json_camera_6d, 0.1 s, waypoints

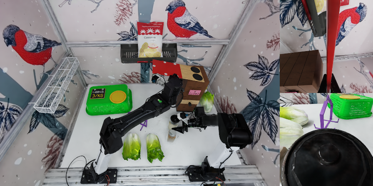R 236 213 901, -92 12 37, 16 -75 64, 77. L 196 -94 724, 29 -69 66, 15 -65 -75, 5. Camera 884, -1 -66 -75
{"right": {"position": [0.236, 0.213, 0.901], "rotation": [-0.354, -0.652, -0.671, 0.165, -0.749, 0.641], "gripper": 0.077}, "left": {"position": [0.196, -0.094, 0.724], "rotation": [-0.944, -0.320, 0.085, 0.152, -0.647, -0.747], "gripper": 0.005}}

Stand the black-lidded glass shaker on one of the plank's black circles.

{"right": {"position": [0.237, 0.214, 0.900], "rotation": [-0.350, -0.654, -0.671, 0.162, -0.747, 0.645], "gripper": 0.076}, "left": {"position": [0.236, -0.109, 0.730], "rotation": [-0.949, -0.236, 0.207, -0.006, -0.648, -0.762], "gripper": 0.000}}
